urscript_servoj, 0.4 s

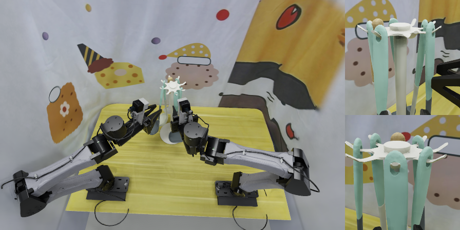R joints 72 70 55 9 53 3, 236 -12 353, 94 32 -7, 32 -95 2, 30. L joints -52 45 39 6 -8 -1, 225 73 351, 73 -69 0, -69 -73 0, 30. Camera -165 0 926, 54 1 -84, 4 -100 1
servoj([1.2488, 1.2149, 0.9568, 0.1651, 0.9272, 0.0564]) # right
rq_move(172) # right
servoj([-0.9028, 0.7813, 0.6829, 0.1060, -0.1355, -0.0096]) # left
rq_move(172) # left

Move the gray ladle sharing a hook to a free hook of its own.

servoj([1.3013, 1.1109, 0.8756, 0.1626, 0.9146, 0.0567]) # right
rq_move(173) # right
rq_move(171) # left
